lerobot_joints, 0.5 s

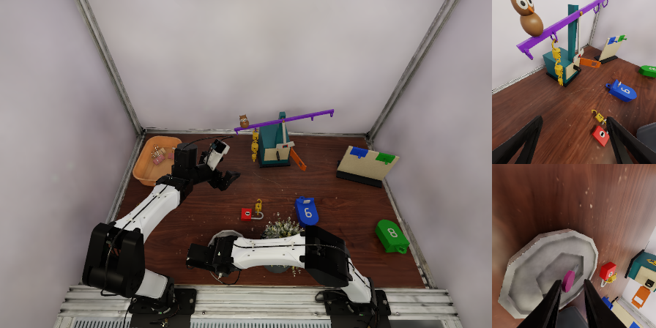R joints 81 125 94 -52 34 -14, 158 116 41, 55 0 -83, 83 1 55, 29. L joints -14 82 55 -3 32 14, 379 114 207, 57 -70 -43, -75 -65 6, 90. Camera -147 63 894, 62 -1 -79, 0 -100 2
{"right_j1.pos": 81.1, "right_j2.pos": 124.7, "right_j3.pos": 94.3, "right_j4.pos": -51.5, "right_j5.pos": 33.9, "right_j6.pos": -13.9, "right_grip.pos": 31, "left_j1.pos": -13.8, "left_j2.pos": 82.4, "left_j3.pos": 55.2, "left_j4.pos": -3.3, "left_j5.pos": 32.4, "left_j6.pos": 14.4, "left_grip.pos": 97}

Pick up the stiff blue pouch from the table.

{"right_j1.pos": 82.3, "right_j2.pos": 123.2, "right_j3.pos": 96.5, "right_j4.pos": -55.4, "right_j5.pos": 33.9, "right_j6.pos": -12.3, "right_grip.pos": 53, "left_j1.pos": -13.8, "left_j2.pos": 82.4, "left_j3.pos": 55.2, "left_j4.pos": -3.3, "left_j5.pos": 32.4, "left_j6.pos": 14.4, "left_grip.pos": 97}
